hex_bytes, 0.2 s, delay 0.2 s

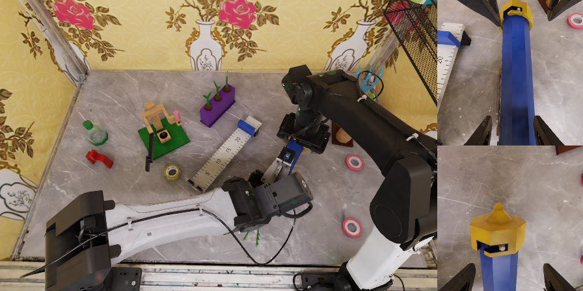R 215 601 336, 12 99 5, 86 -8 -51, 71. L 125 602 221, 33 75 57, 85 2 -53, 46. Camera 726, -2 87 49, 100 2 0

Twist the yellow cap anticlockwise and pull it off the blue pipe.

8047FB80080A8078063427FD8078038008008007D6
